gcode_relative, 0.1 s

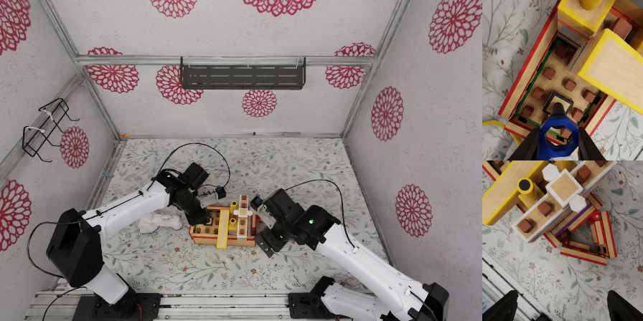R 169 -143 174, 30 29 -91, 71 -71 1, 91. L 256 76 111, 9 -26 -96, -89 -45 4, 38. Camera -130 -65 890, 63 1 -77, 0 -100 -1

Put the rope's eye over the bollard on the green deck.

T1 G91 G1 X0.0 Y0.0 Z0.0 A0.3 B-0.1 C-0.2 S91.4
T2 G91 G1 X-0.3 Y-0.4 Z-1.9 A0.0 B0.0 C0.0 S0.0
